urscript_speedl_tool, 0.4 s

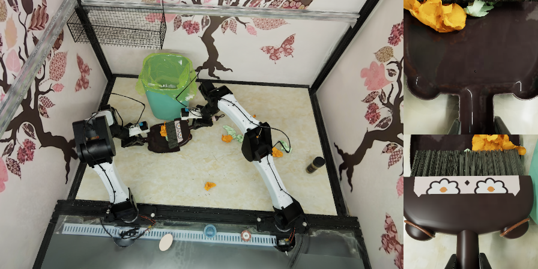R -13 909 581, -52 85 -11, -20 0 98, 21. L -271 959 524, 55 83 11, 20 0 -98, 29. Camera 983, 2 86 51, 100 -2 0

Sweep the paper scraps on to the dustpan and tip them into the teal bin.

speedl(in_tool([-0.046, -0.033, -0.122, -0.25, -0.21, 0.30]), a=5) # right
rq_move(255) # right
speedl(in_tool([-0.002, 0.002, -0.001, -0.01, -0.01, -0.03]), a=5) # left
rq_move(255) # left
